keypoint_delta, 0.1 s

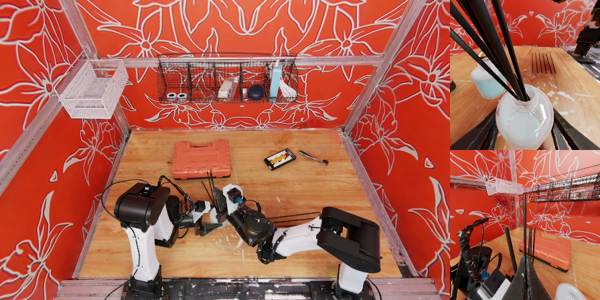R -31 672 391, -61 -10 79, 79 5 61, 2. L -34 834 378, 96 17 20, 21 0 -98, 67. Camera 877, 0 76 65, 100 0 0

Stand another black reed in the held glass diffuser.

R501509497502503502495502497 L500501500498501511499502494
